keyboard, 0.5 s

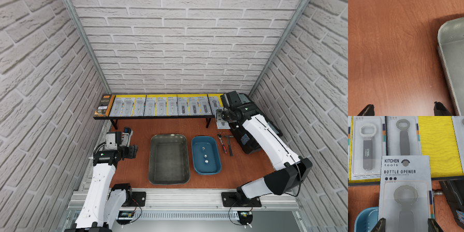R 274 609 491, 6 80 60, 100 -5 -4, 46. L -235 724 350, 11 82 56, 98 -1 -18, 60. Camera 886, 1 78 63, 100 -1 0

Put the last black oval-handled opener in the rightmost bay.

R> d35 f11 w47 x4 L> x1
